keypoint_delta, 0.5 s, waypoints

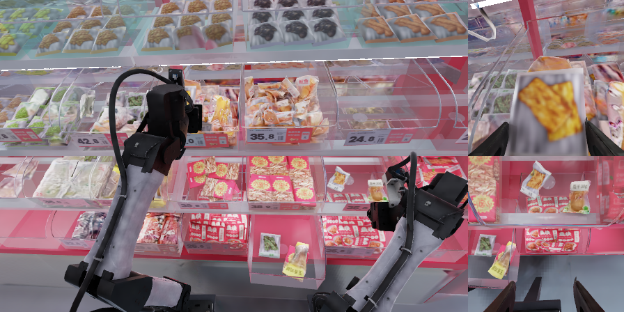R 355 588 394, 4 77 63, 100 0 -6, 56. L -166 355 588, -11 20 97, 99 15 8, 74. Camera 750, -4 67 74, 100 6 0

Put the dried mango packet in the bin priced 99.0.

R500500501503499500494500500 L501518542491472507499494499
